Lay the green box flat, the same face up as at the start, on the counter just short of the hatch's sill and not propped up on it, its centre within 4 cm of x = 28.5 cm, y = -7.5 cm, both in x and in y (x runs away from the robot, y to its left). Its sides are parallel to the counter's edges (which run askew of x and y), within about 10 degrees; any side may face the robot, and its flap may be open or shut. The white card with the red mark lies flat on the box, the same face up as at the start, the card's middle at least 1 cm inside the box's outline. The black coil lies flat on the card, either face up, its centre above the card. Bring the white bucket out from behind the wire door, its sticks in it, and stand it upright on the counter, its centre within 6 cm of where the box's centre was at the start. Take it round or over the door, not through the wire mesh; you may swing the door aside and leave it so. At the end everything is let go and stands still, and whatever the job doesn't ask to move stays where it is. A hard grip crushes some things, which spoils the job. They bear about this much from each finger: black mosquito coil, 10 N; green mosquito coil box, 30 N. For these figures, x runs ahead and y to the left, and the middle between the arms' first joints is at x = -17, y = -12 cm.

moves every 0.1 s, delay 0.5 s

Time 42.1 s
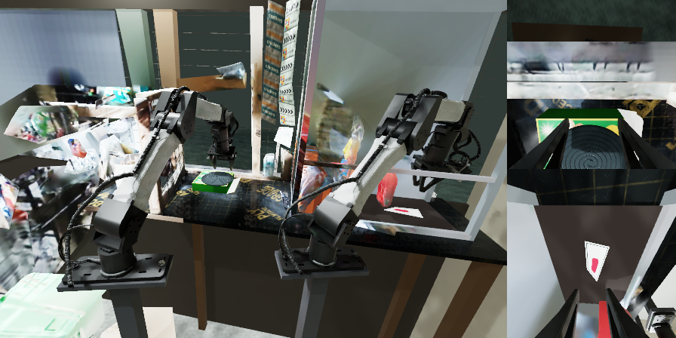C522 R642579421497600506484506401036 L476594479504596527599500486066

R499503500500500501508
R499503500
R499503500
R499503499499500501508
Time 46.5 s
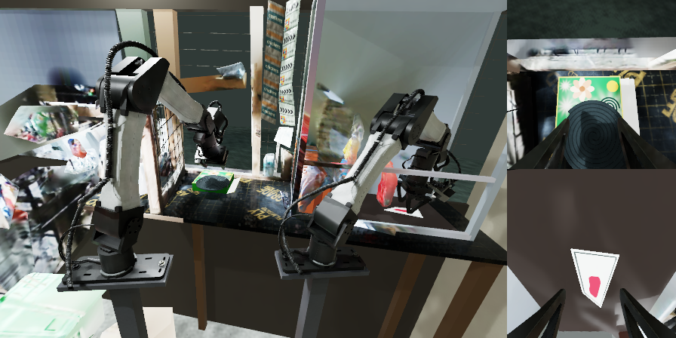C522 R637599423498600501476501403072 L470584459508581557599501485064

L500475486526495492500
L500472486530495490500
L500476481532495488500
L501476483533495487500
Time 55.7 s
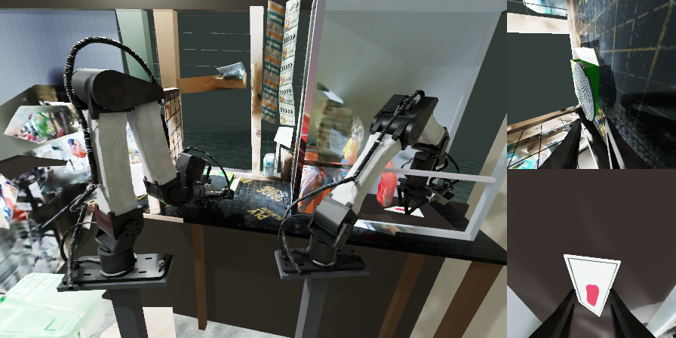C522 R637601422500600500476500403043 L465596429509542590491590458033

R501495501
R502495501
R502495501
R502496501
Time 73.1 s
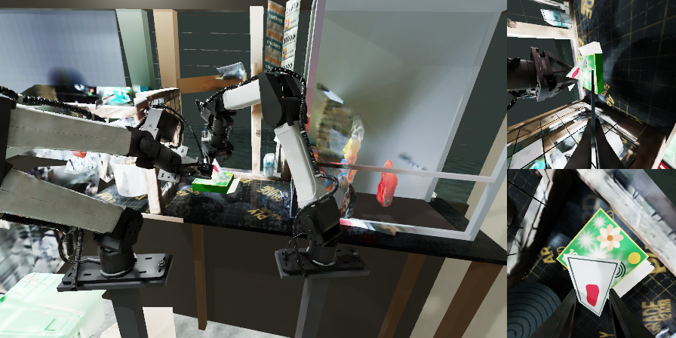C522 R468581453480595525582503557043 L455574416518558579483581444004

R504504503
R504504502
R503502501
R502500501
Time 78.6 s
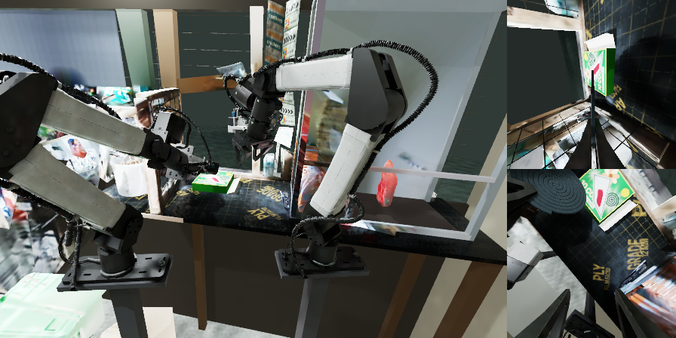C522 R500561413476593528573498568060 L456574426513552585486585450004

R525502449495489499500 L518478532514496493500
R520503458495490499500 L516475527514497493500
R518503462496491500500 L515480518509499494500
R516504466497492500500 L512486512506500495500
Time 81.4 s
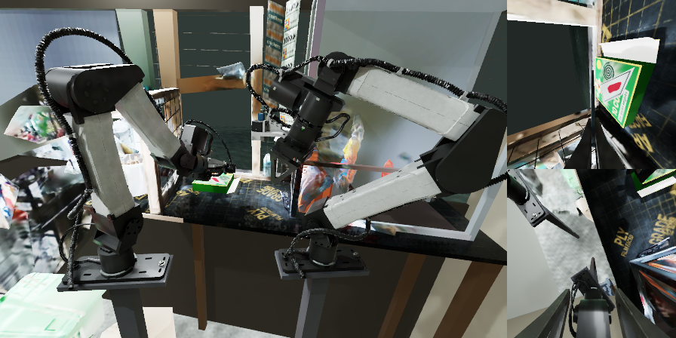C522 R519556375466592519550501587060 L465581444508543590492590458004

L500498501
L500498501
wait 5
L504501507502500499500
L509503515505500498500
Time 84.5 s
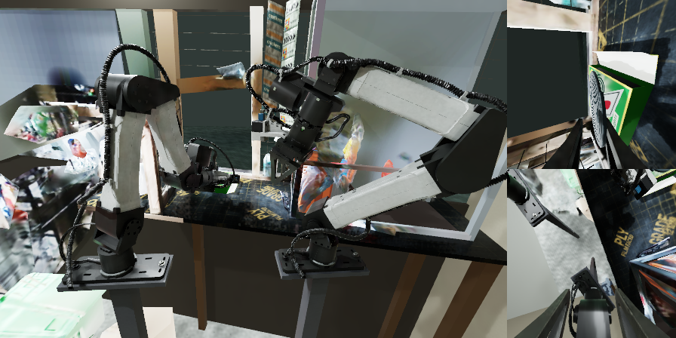C522 R519556375466592519550501586060 L469591449511536593495593465029

L486512456488496500500
L486516454482495498500
L485522451476494495500
L483530446471494495500
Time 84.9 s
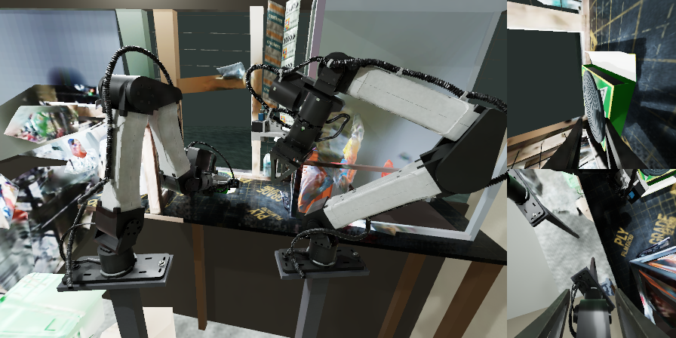C522 R519556375466592519550501586060 L468595445511538592493592462030

L480532440468493493500
L480532435466492491500
L481529433466492489500
L481527433467492487500
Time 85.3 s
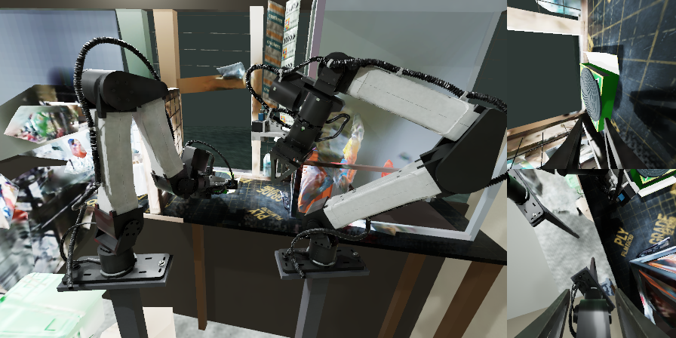C522 R519556375466592519550501586060 L468592436511541590498591459030

L480523435468491486500
L481519437470490484500
L482513443473490483500
L484506449477490482500
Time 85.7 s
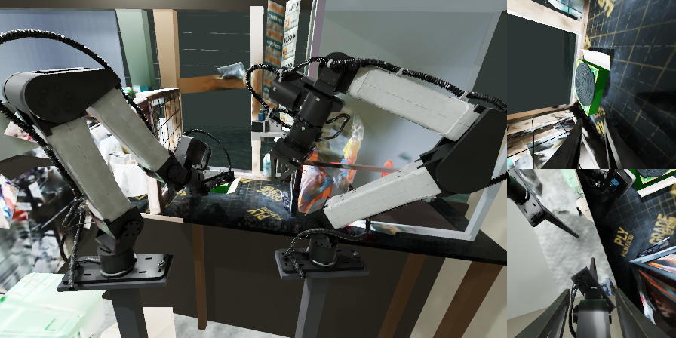C522 R519556375466592519550501586060 L466588426513553584514583446030

L483501454480490482500
L482500457481490482500
L478501459481489482500
L478501460482488482500
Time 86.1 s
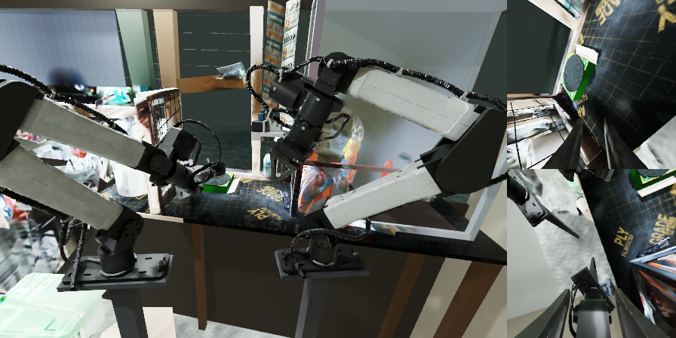C522 R519556375466592519550501586060 L463585412518563575535568435030

L479500461483488482500
L481501462484488482500
L481500467487487483500
L482500470489486483500
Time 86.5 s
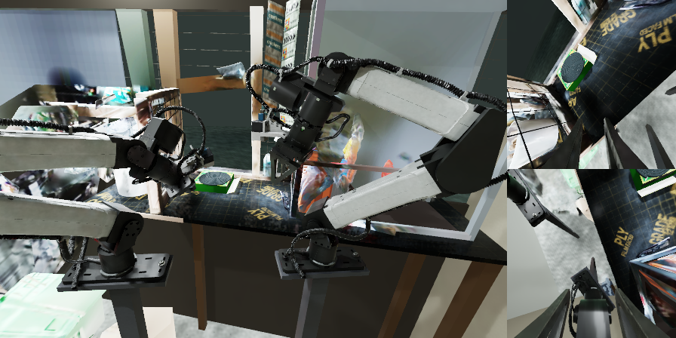C522 R519556375466592519550501586060 L461577402526563573555552435030

L481499474492485483500
L481498478494483483500
L481497482496482484500
L484496486497483485500
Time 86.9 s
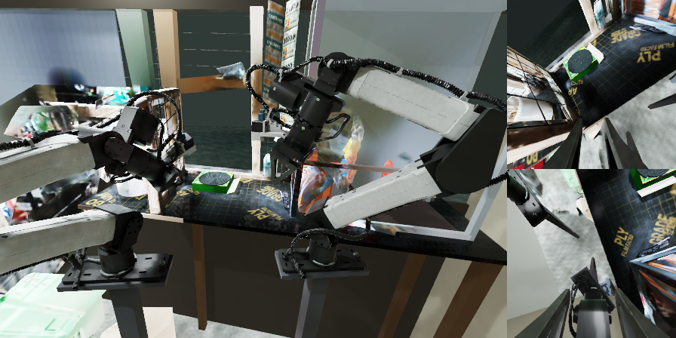C522 R519556375466592519550501586060 L454570396528561574574536443030

L482496490499483486500
L482496494500483486500
L479496497502483488500
L480495501503486490500
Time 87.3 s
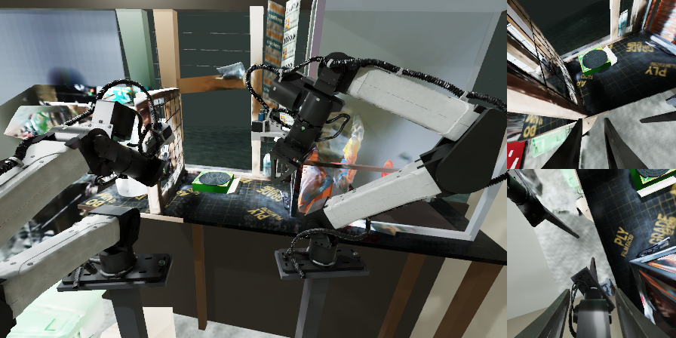C522 R519556375466592519550501586060 L446564393521555581589523461030

L477495507503489493500
L475495513503493496500
L473493518503495498500
L473496518502497500500
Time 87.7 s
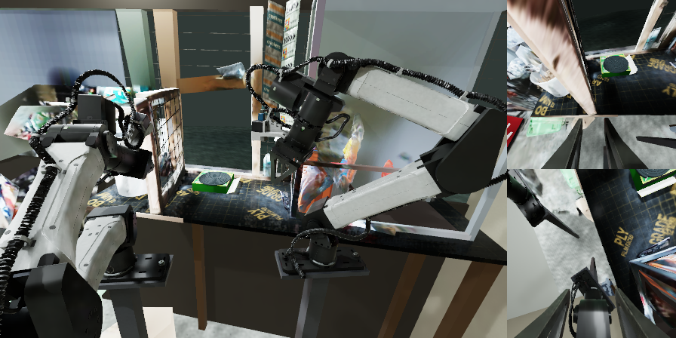C522 R519556375466592519550501586060 L435559393504550587598513488030

L476499516501498501500
L478502513499498501500
L482504510499499501500
L485505508499499501500
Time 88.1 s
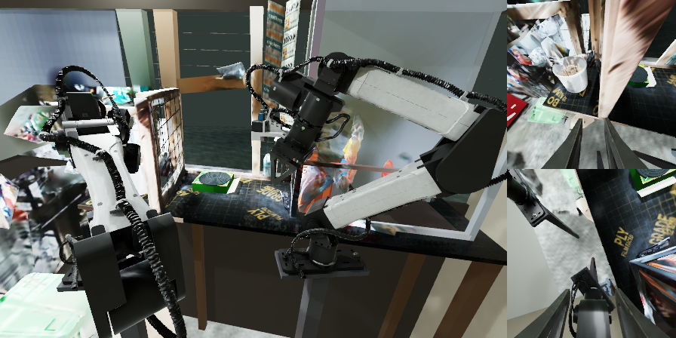C522 R519556375466592519550501586060 L424556396490548587599505509030

L487504505499499501500
L492504504
L494508501497499499500
L497510499496500498500
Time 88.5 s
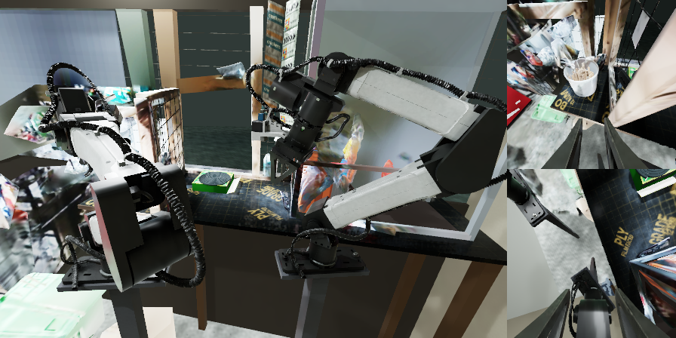C522 R519556375466592519550501586060 L416555401485548587599504514030

L497513498495499497500
L497514497495499497500
L498513496495499497500
L498511496496499498500
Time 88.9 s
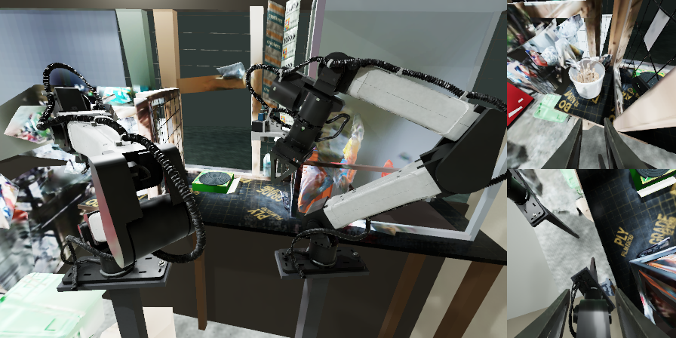C522 R519556375466592519550501586060 L411556403483548586598504517030

L500510496496499498500
L500509496497500499500
L500509496497500499500
L501508496497500499500
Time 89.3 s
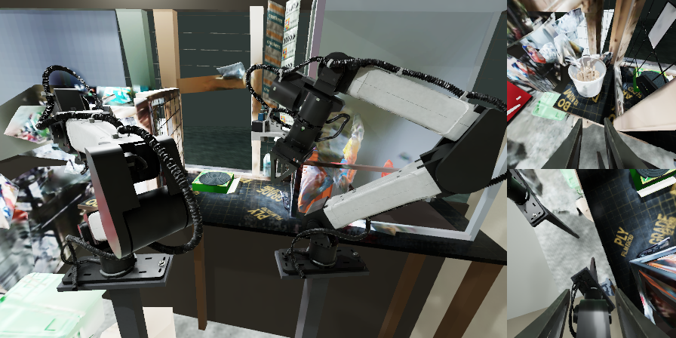C522 R519556375466592519550501586060 L411557403484551585598503517030

L502508497497500498500
L503508497497500498500
L503508497497500498500
L503508497497500498500
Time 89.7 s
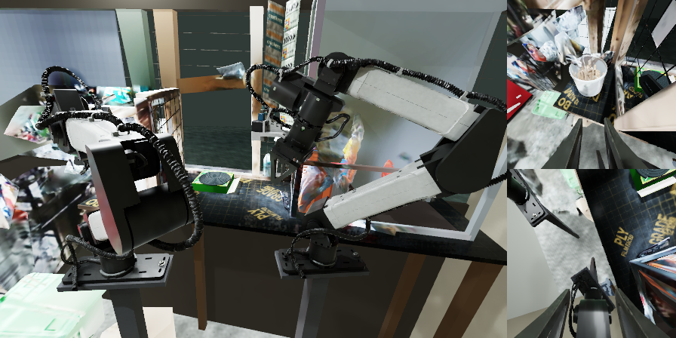C522 R519556375466592519550501586060 L410558403483551584598502518030

L502507498
L501505499
L501503499
L501503500
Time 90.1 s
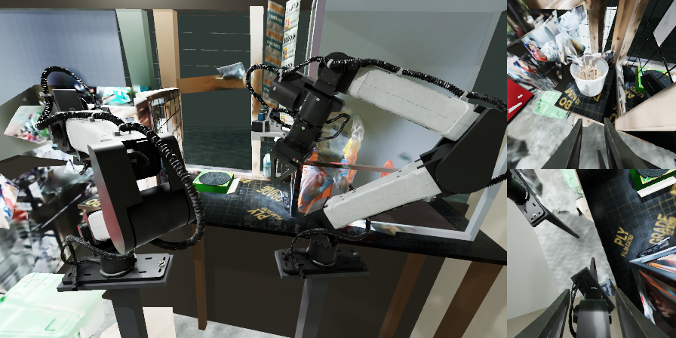C522 R519556375466592519550501586060 L410558403483552584598503518030

L500502500
hold
hold
L495499514503505502500
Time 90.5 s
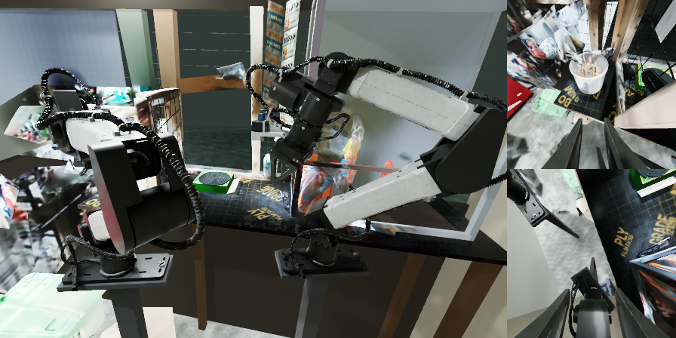C522 R519556375466592519550501586060 L410559402483553583598502518030

L489496528505509505500
L485492538507512507500
L489490546508516508500
L493488550509519509500
L495486551509519509500
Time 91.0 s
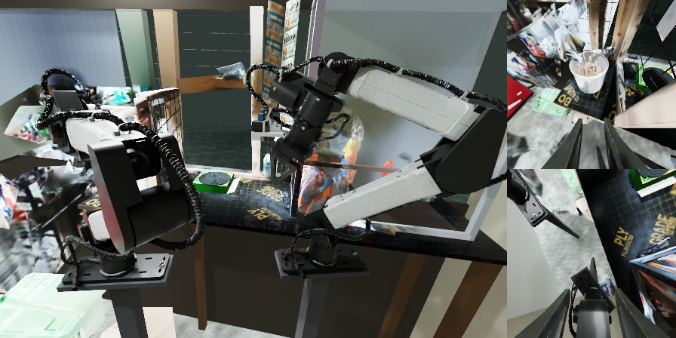C522 R519556375466592519550501586060 L410560402483554582598502519030

L502487549505519506500
L509487548501519505500
L508480536503515505500
L509486534499511504500
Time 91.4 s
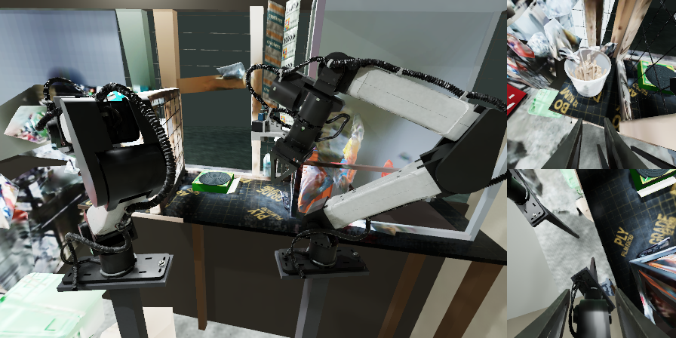C522 R519556375466592519550501586060 L406565411492558581600500510030

L510491532494508504500
L510493528494507503500
L506496525492503503500
L503497520492500503500
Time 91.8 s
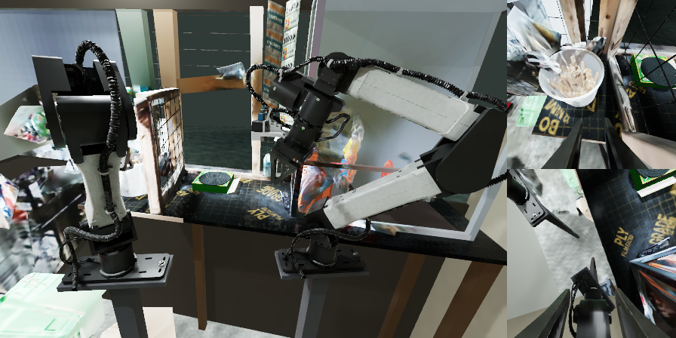C522 R519556375466592519550501586060 L408571422507563577600498492030

L504496523492500503500
L503495519494499502500
L502494515496499500500
L502493512
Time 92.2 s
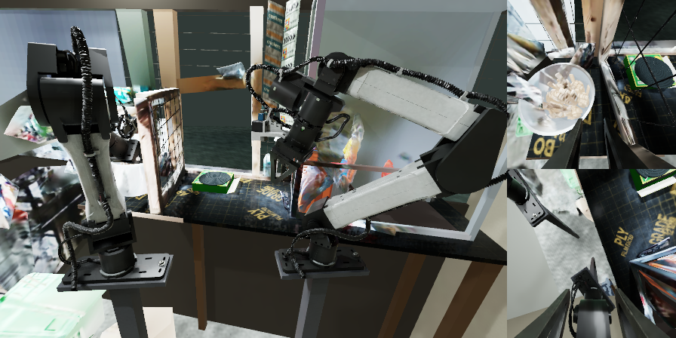C522 R519556375466592519550501586060 L412570431514568572598500482030

L503491512
L504490512500500498500
L505489513
L505489513501501498500
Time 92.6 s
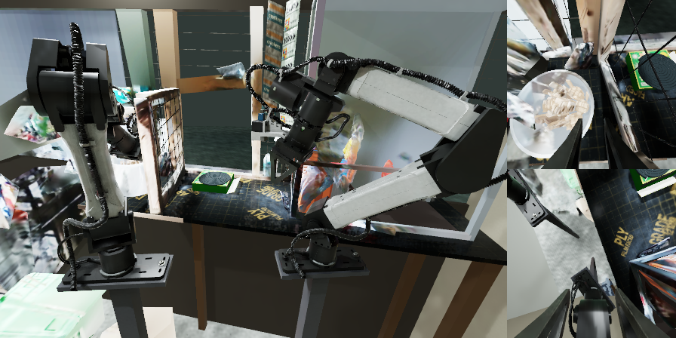C522 R519556375466592519550501586060 L413571437513574566598502479030

L505490511
L503491508
L502492507
L502492506
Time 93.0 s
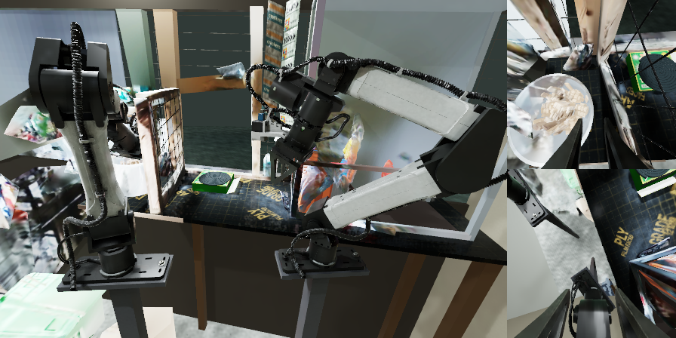C522 R519556375466592519550501586060 L414571440513575565598501479030

L502492506
L502491506
L502492505
L502496503
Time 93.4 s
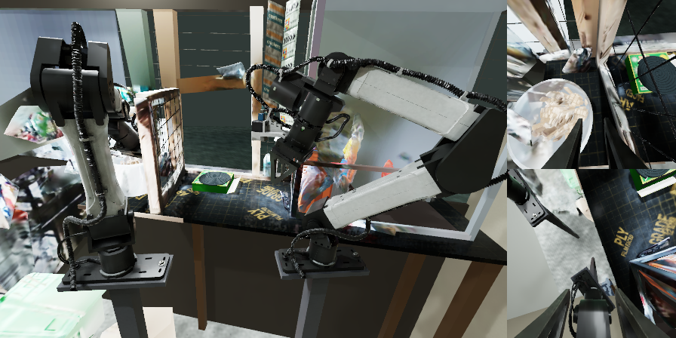C522 R519556375466592519550501586060 L414570441514575564598501478030

hold
hold
hold
hold
hold
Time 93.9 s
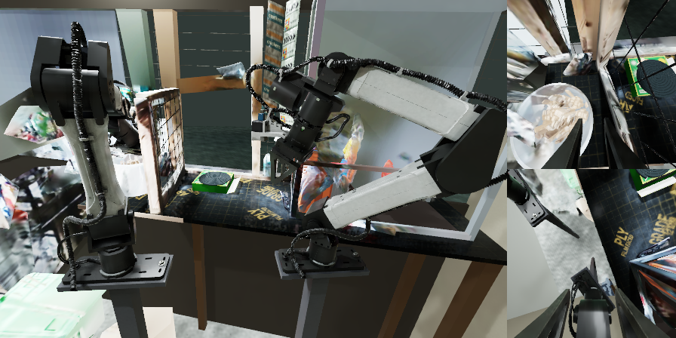C522 R519556375466592519550501586060 L415568443514574565598501478030

L498502504
L496506509502500500500
L496510509
L496509508504500501500
L497506507505500502500
L498508504504500501500
L499512501
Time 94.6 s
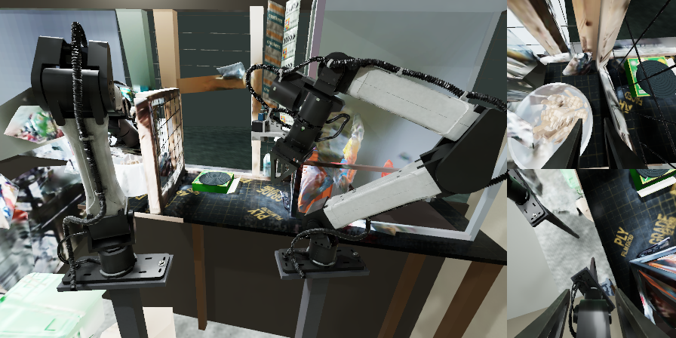C522 R519556375466592519550501586060 L415569443515575564598499479030

L500515499
L500516499500500500500
L500513499
L499509500
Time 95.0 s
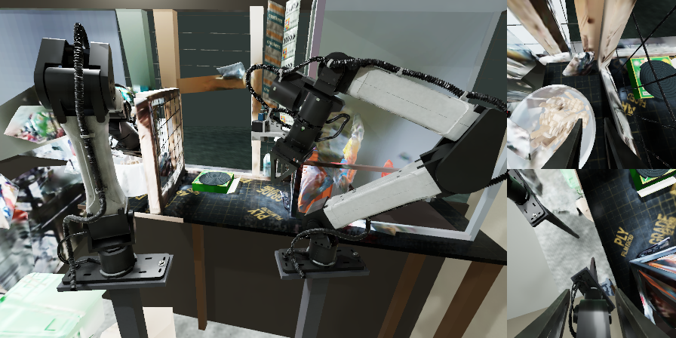C522 R519556375466592519550501586060 L414571445514575565598500479030

L499507500
L499507500
L499507500
L500507500
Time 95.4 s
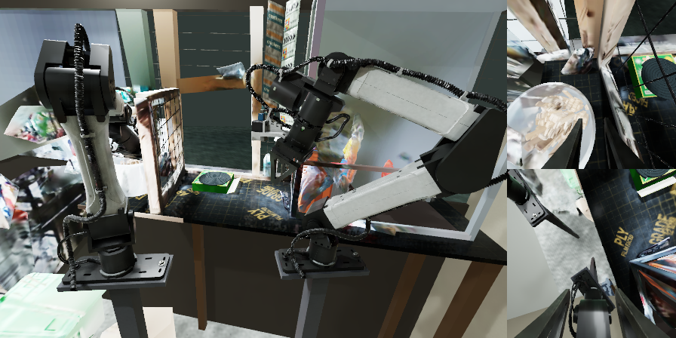C522 R519556375466592519550501586060 L414574444515575564598499479030

L500505500
L499502501
hold
hold
hold
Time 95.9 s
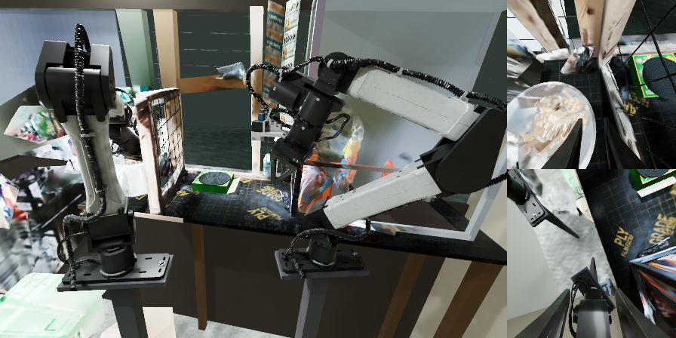C522 R519556375466592519550501586060 L414575444515575565598499479030

hold
hold
hold
L500501499500500500470
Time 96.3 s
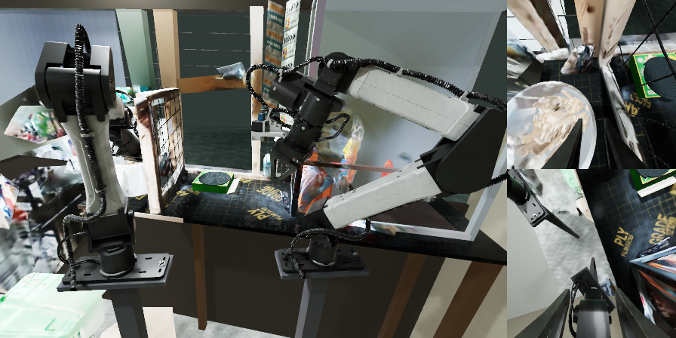C522 R519556375466592519550501586060 L414576445514574565598500479030

L500501499500500499470
L500500498500501499488
L500500496500500499494
L502501485499501498494
L502501473499502497494
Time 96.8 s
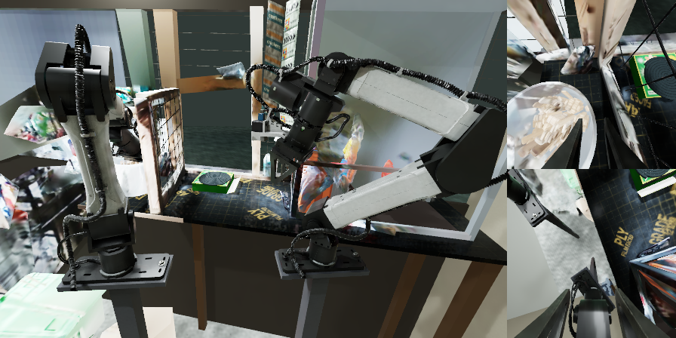C522 R519556375466592519550501586060 L414576445514574566598500479021

L502502458498502496494
L502504448496502495494
L503504456494501495494
L506505455493502494494
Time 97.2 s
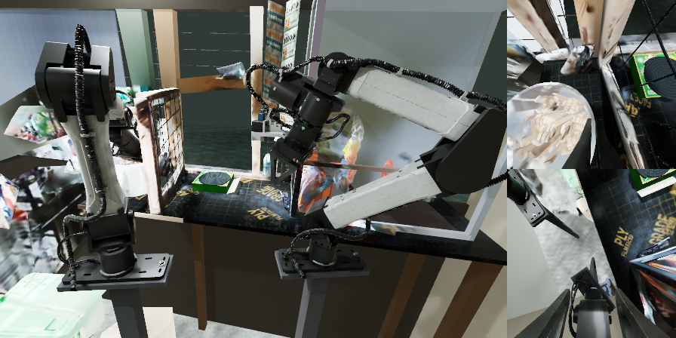C522 R519556375466592519550501586060 L414576445514574566598500478006

L509506452493502493494
L509506449493502493494
L510502445492500492494
L512499444490499492494
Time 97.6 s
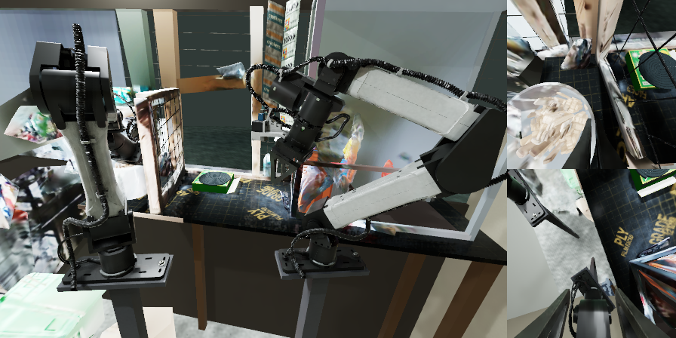C522 R519556375466592519550501586060 L413575436516572568597500477006

L514498450490499492494
L515484449489495493494
L515470449488492495494
L514453449489488498494
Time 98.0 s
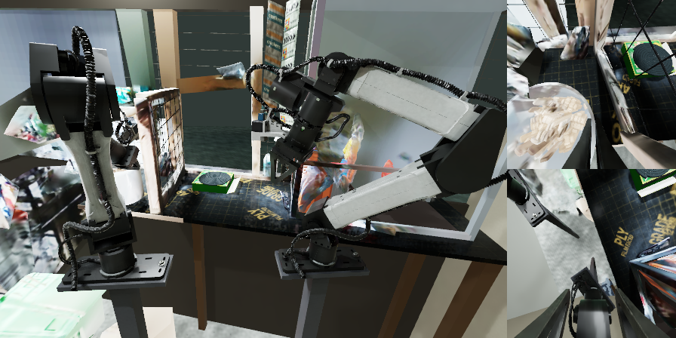C522 R519556375466592519550501586060 L412575425518572567597498477006

L510440452491486502494
L509432457494485506494
L512434456495485508494
L522444452493488507494
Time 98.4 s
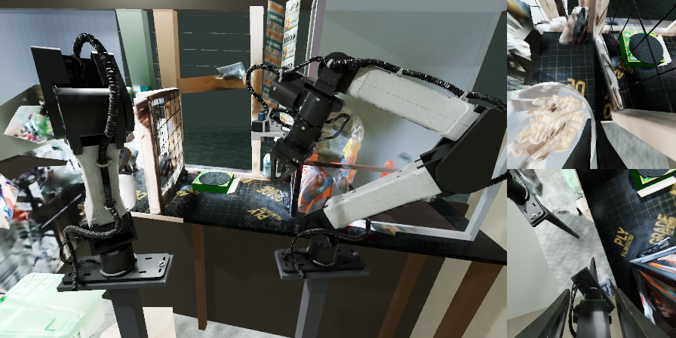C522 R519556375466592519550501586060 L413573412518576562598491482006

L530452448491491508494
L535463450491496507494
L536470453492501507494
L525480461493500507494
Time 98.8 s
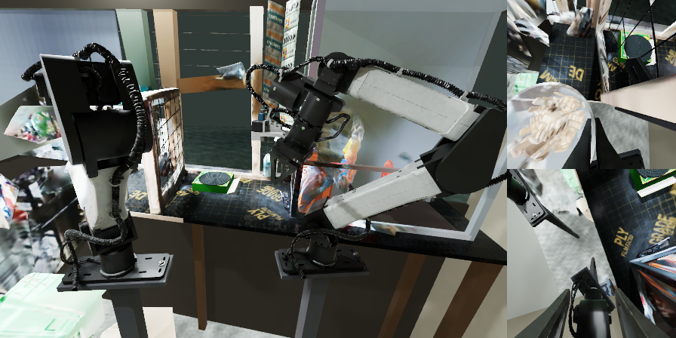C522 R519556375466592519550501586060 L415557401510581558599491495006

L524484467495505507494
L524485471498509507494
L525485480502512506494
L523483486506512505494
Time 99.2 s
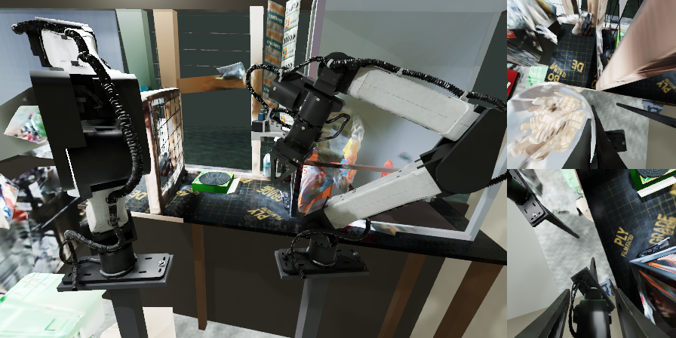C522 R519556375466592519550501586060 L424543390502584554600497500006

L524484496509509501494
L524484505511506497494
L517484511512500496494
L518485520513496493494
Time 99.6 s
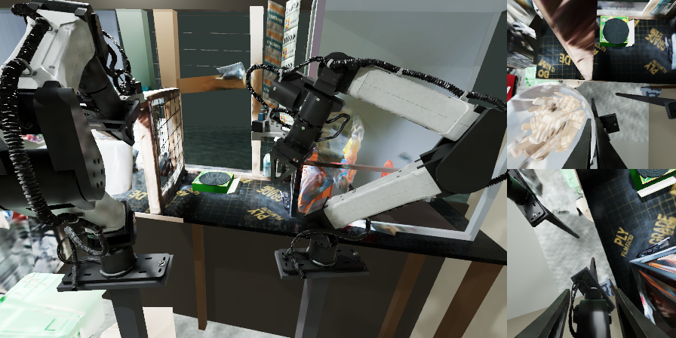C522 R519556375466592519550501586060 L436540381508587548599499485006

L523488524512497492494
L532490526511501490494
L524488525511499492494
L526489528512498492494
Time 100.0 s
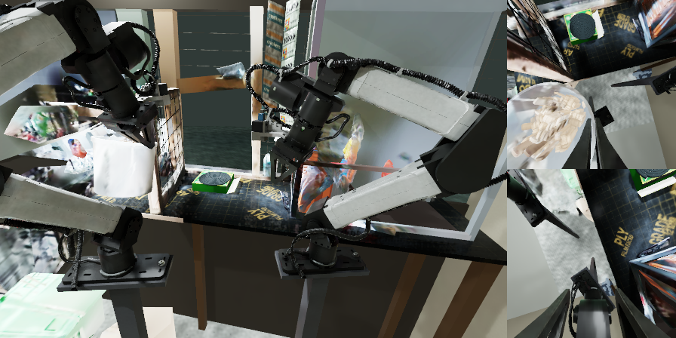C522 R519556375466592519550501586060 L449540377522588543591497459006

L530489529512499492494
L535491531512501491494
L536491537514499491494
L536491541516497492494
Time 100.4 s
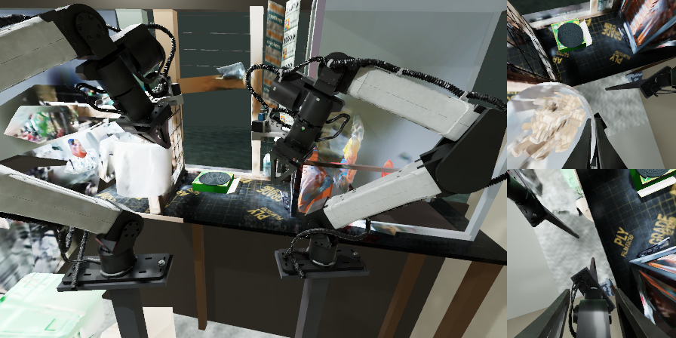C522 R519556375466592519550501586060 L457541380530585543589492455006

L537489543518497492494
L528484538517496492494
L525484542518494492494
L524486544519493493494
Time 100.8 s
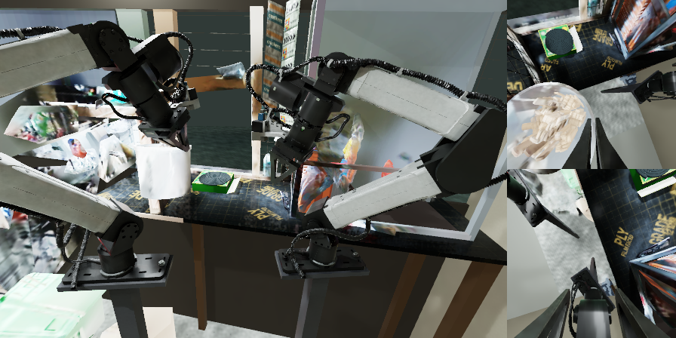C522 R519556375466592519550501586060 L467544384536583542587488452006

L526488548520493494494
L521485540518494495494
L520484542519493494494
L519484544520493494494
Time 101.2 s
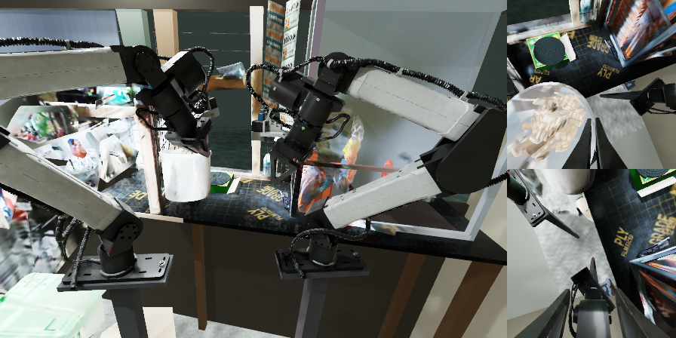C522 R519556375466592519550501586060 L477549392538582544586487450006

L522488550521492494494
L516485541518493495494
L514485541518493495494
L514486544519493495494
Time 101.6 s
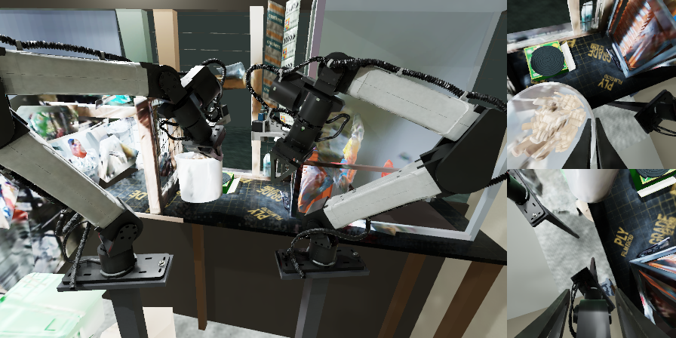C522 R519556375466592519550501586060 L484554401537579549587489452006

L515491547519493496494
L512501545517493498494
L508501542516493499494
L504492537516493499494
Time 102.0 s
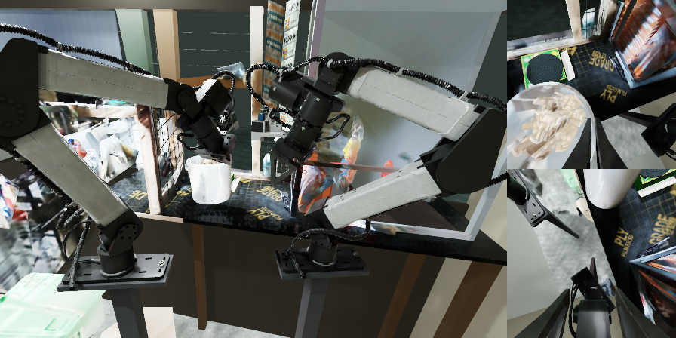C522 R519556375466592519550501586060 L490560409536576554588491453006

L501490529514495499494
L498488522512496500494
L496491518511496501494
L495493516509496502494
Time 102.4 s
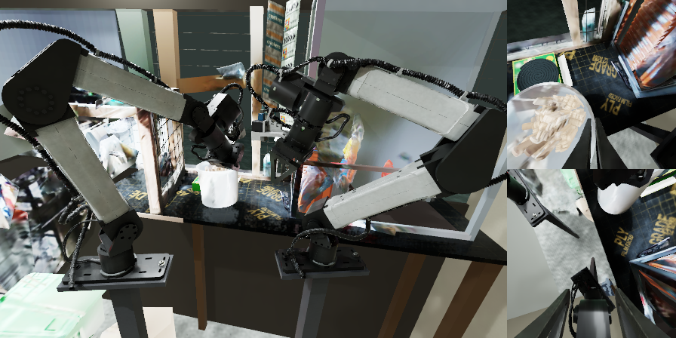C522 R519556375466592519550500586060 L495569417535575557589493455006

L495493515508496501494
L493495511506496502494
L492497509505497503494
L491500507503497503494
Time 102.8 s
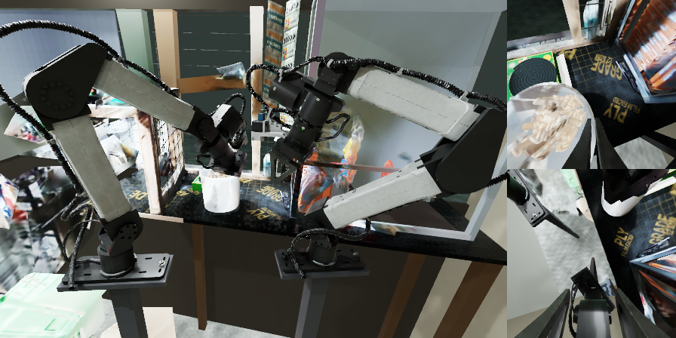C522 R519556375466592519550500586060 L496574420533574558589495456006

L490502506502497504494
L489504504501496505494
L488506503501496505494
L488506503501496505494
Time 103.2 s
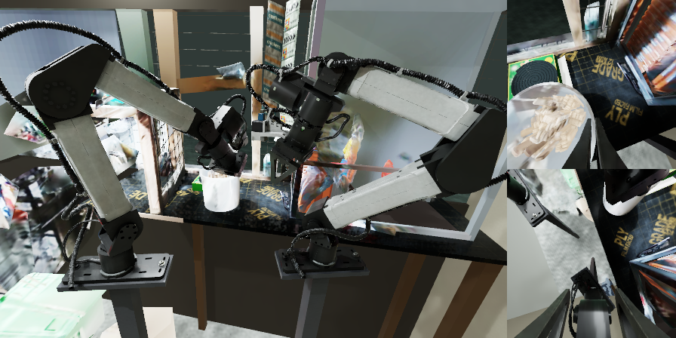C522 R519556375466592519550500586060 L496574421533573560589497455006

L488506503501496505494
L488506503501496505494
L488506503501496505494
L489505503500497504494
L491505502500497504494
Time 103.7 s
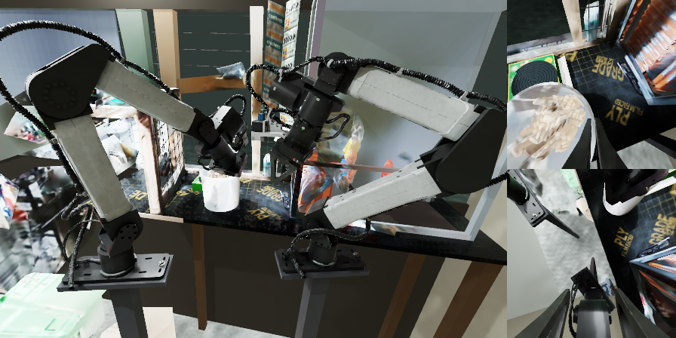C522 R519556375466592519550501586060 L496575421533573560589497455006

L492504502499498503494
L493504501499498503494
L495503500
L497503499
